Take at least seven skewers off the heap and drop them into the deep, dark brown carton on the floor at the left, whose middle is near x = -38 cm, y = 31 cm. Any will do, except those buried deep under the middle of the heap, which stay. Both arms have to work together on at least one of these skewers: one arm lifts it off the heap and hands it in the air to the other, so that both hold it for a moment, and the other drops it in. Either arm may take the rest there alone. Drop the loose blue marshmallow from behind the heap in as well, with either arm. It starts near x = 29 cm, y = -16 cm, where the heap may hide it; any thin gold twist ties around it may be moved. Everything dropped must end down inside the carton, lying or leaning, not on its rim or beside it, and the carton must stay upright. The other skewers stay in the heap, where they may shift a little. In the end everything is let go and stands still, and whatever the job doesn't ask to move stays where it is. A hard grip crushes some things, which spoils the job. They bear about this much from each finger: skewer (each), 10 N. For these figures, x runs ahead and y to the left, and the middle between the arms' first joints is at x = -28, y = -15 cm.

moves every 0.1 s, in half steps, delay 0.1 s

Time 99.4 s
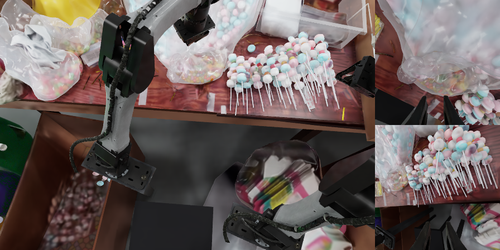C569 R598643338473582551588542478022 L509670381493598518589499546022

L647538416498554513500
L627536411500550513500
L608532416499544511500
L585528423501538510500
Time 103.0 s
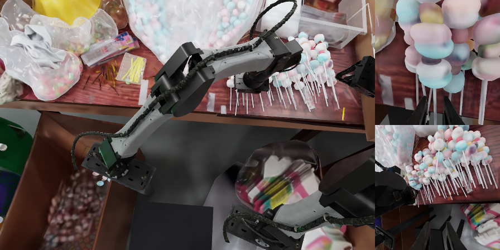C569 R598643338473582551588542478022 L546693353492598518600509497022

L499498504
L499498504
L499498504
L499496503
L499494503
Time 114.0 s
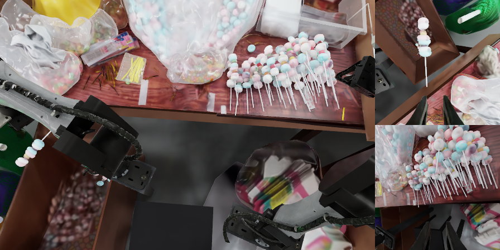C569 R598643338473582551588542478022 L398658315469595501428476565021

hold
hold
hold
hold
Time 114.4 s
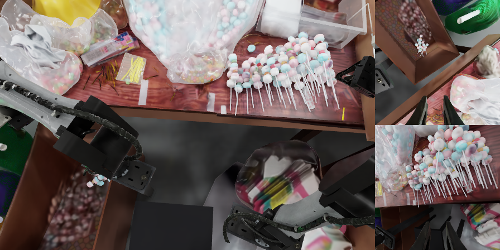C569 R598643338473582551588542478022 L398658316469595501428476565021

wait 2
L499500503498502501500
L500500513497506499500
L501500529497514499500
L502502547499524498500
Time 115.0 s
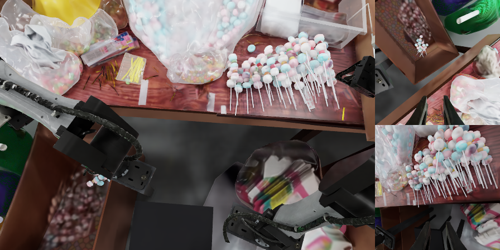C569 R598643338473582551588542478022 L397657316468595501429475566021

L506506565496532495500
L511508580496540495500
L519508599496548495500
L531510612496554495500
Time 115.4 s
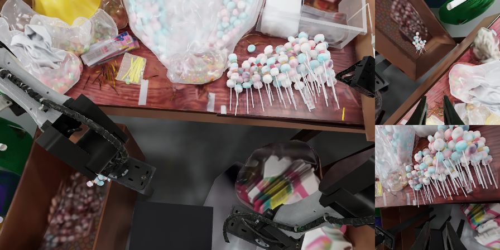C569 R598643338473582551588542478022 L399657327470595506441477577021

L547512622496560495500
L563514631496566493500
L583516635496570493500
L602520638494574494500
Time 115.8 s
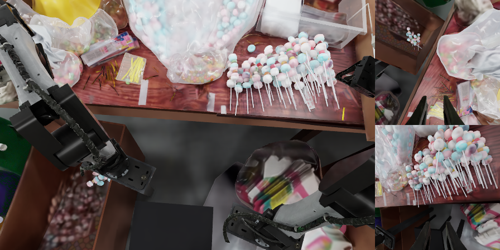C569 R598643338473582551588542478022 L407658347474596513470479593021

L626526634494578494500
L647530627494580494500
L668534614492582494500
L687536600492582494500
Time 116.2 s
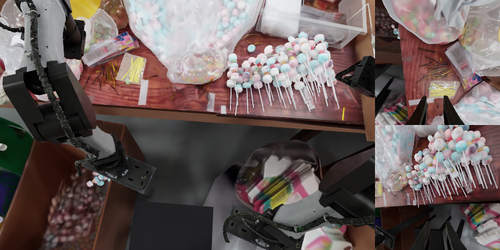C569 R598643338473582551588542478022 L428661368483597520511482598021

L704540580490582495500
L715544556491582497500
L723548530491580497500
L724552505489580499500
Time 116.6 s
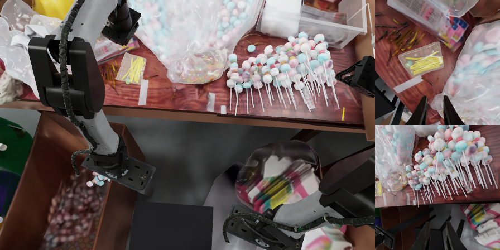C569 R598643338473582551588542478022 L462666381494597522554485583021

L721554482489576499500
L714556461489574499500
L701558440490570501500
L686556424490566501500
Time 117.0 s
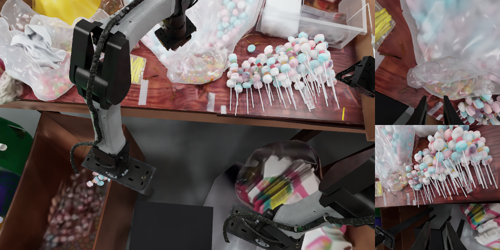C569 R598643338473582551588542478022 L498672378503598520584487553021

L668556415490562501500
L646554412490556503500
L625550412490550503500
L601548415490542503500
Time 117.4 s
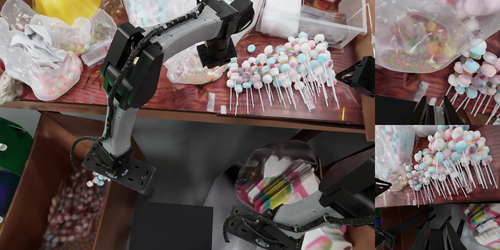C569 R598643338473582551588542478022 L526679365508598516597488523021

L579542425492536502500
L557538440493526504500
L536532461493518504500
L519526479493510504500
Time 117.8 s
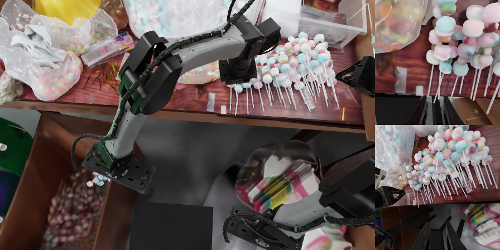C569 R598643338473582551588542478022 L539683354511599513599489505021

L505524488493506504500
L498522492493504504500
L497522490493504504500
L497522490493504504500
L497522490493504504500
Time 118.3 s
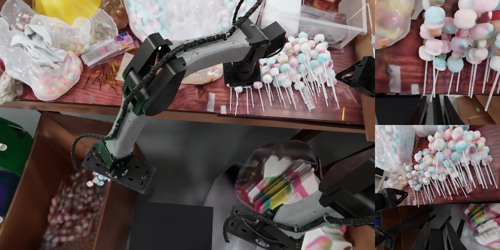C569 R598643338473582551588542478022 L541683352511599513599488502021

L498520492495502504500
L496516495
L496510495
L497504497
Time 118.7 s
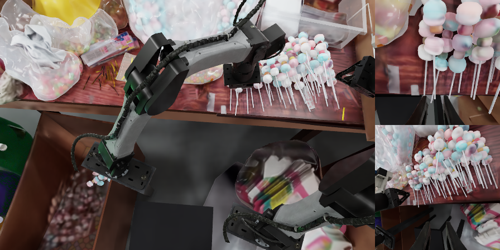C569 R598643338473582551588542478022 L541685352510599511599489502021

L497504497
L495504497
L497504497
hold
hold
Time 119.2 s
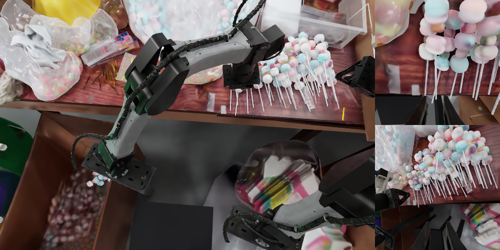C569 R598643338473582551588542478022 L541686351510599510599490502021

hold
L501514504
L504528505
L504526505
L506532505
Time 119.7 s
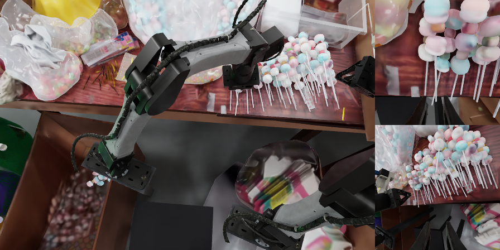C569 R598643338473582551588542478022 L541687351510599510599490502021

L506530506
L506528506
L506526505
L504518505
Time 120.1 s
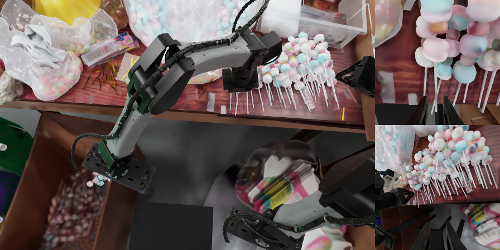C569 R598643338473582551588542478022 L541692352509599510600490502021

L504516505
L504518505
L501522504
L501522504
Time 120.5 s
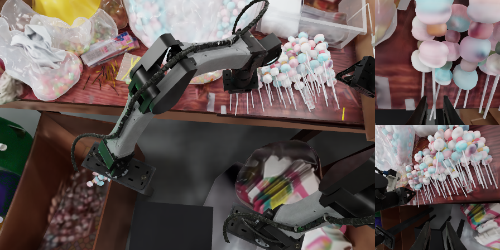C569 R598643338473582551588542478022 L542694352510599511599490501022

L501516504
L501510504
L501506504
L499504503
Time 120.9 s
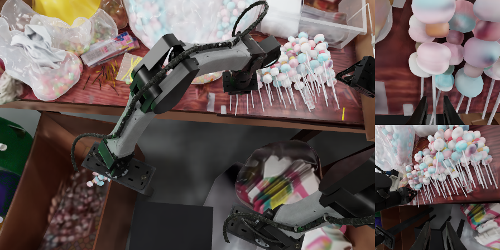C569 R598643338473582551588542478022 L542696352510599511599490501021

hold
L499504503
hold
hold
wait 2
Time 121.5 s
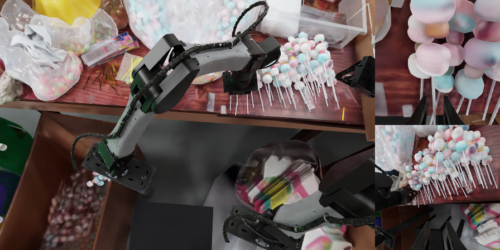C569 R598643338473582551588542478022 L542697352510599511599490501022

hold
hold
L499498503500498500484
L498498501500498500484
L500500500500498500493
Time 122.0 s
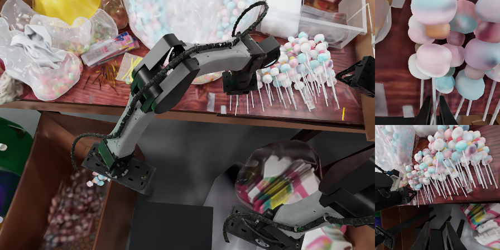C569 R598643338473582551588542478022 L542697352510599511599490502008

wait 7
L500488500
L500480500
L497458497
L492436496503500497500
L484420488506500492500
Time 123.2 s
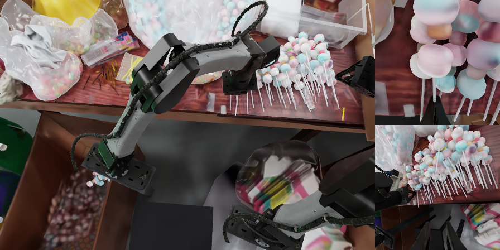C569 R598643338473582551588542478022 L541696352509599510600491502002

L476406484510500486500
L481416487510500484500
L489438493507500489500
L500466500504500492500
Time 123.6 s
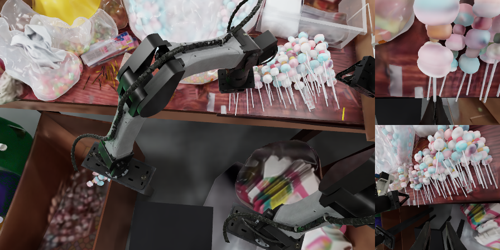C569 R598643338473582551588542478022 L538688350513598512599487502002

L500482500
L500482500
L500480500
L500482500
L500482500
L500484500
L499488498
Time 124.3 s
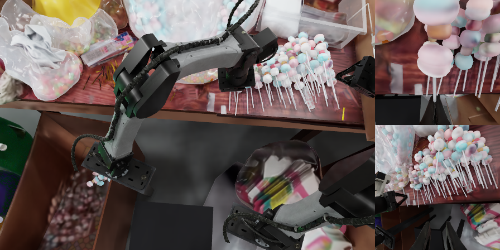C569 R598643338473582551588542478022 L538685350514598513599485502002

L499496498
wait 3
L497502503
L484498516500494500500
L467492534501486502500
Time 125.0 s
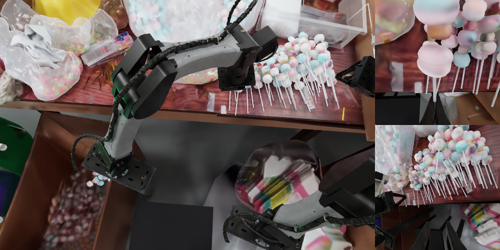C569 R598643338473582551588542478022 L538684350515598514599484502002

L444484554502478499500
L421474569504468499500
L397468579504460499500
L378464585504454499500
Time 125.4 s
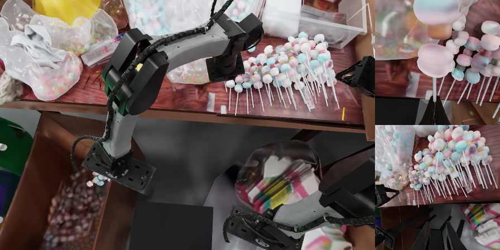C569 R598643338473582551588542478022 L528682359513598515598484515002

L357464585504448501500
L338464579503442501500
L320464568503438503500
L305462553503434503500
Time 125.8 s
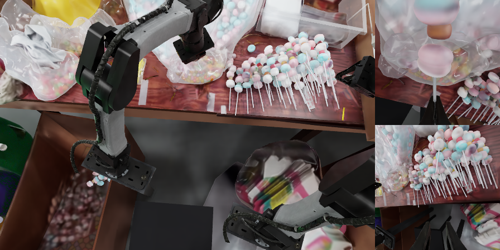C569 R598643338473582551588542478022 L505676374510597520588482544002

L291464535504430505500
L284464514504426505500
L283466489504424505500
L286468467502422506500
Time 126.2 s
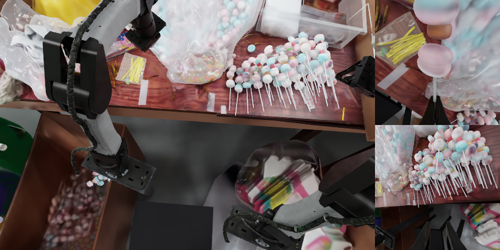C569 R598643338473582551588542478022 L470669380501597524563481575002

L293470444502422506500
L304474424502422506500
L320478402499422504500
L337480388499422504500
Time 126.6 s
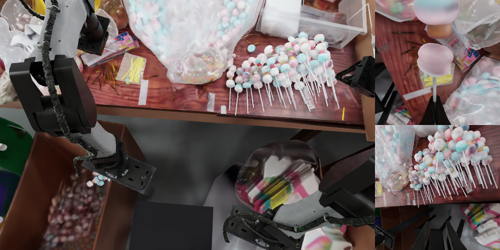C569 R598643338473582551588542478022 L435663371489596525523478595002

L359482379497424505500
L379488370497426505500
L401490368497430505500
L420494366497432503500
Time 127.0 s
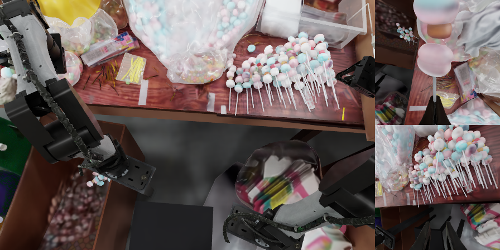C569 R598643338473582551588542478022 L411660352478596519480477595002

L437494373497436503500
L452498381497442503500
L466500391495448504500
L478502404494454502500
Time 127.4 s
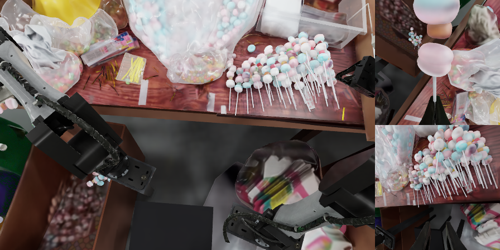C569 R598643338473582551588542478022 L400658331472595511448475582002

L485502419494460502500
L490502434496468501500
L494504447496476501500
L495504466494484500500
